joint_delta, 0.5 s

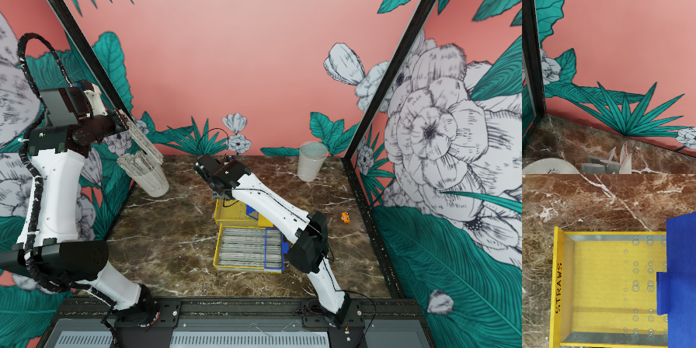R joints 52 124 130 -74 22 49, 352 44 213, 51 5 -86, -1 -100 -7, 0. L joints 11 100 123 -47 3 -11, 482 387 430, 91 11 -41, 20 -96 20, 13. Camera -52 -61 799, 64 -1 -77, 0 -100 1

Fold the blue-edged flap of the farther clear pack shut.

R501508497455494490500 L534493479573532544497
